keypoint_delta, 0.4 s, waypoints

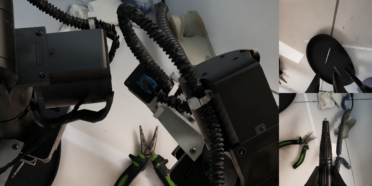R 72 646 219, -15 85 51, 64 -31 70, 23. L -121 700 230, -1 100 1, -94 -1 33, 23. Camera 753, 1 93 38, 100 -1 0

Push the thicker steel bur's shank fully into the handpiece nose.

R500500500515493516486507484 L500527500495500501504500499
